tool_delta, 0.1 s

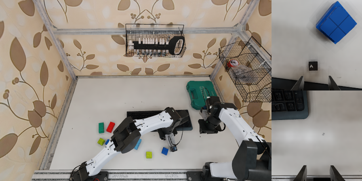R 379 801 341, 0 100 -1, 100 0 -1, 35. L 163 866 341, -2 100 0, -97 -2 -26, 36. Camera 905, -1 78 63, 100 1 0

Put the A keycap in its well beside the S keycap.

R500500500500500500501 L501499503500500500499
